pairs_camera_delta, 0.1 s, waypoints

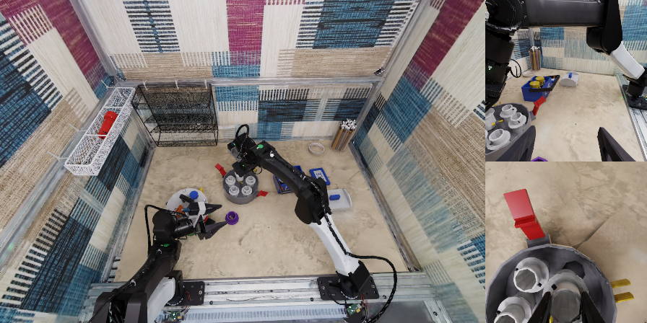R -13 40 971, -30 30 90, 76 -49 42, 30. L -77 187 734, 94 -27 20, 33 73 -60, 63. Camera 882, -1 -63 -78

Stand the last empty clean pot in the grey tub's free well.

R: position x=+5 y=-3 z=+9 rotation rx=+1.3 ry=+1.0 rz=+0.7 grip=-15 | L: position x=+0 y=-1 z=+0 rotation rx=+0.2 ry=-0.1 rz=-0.1 grip=+1
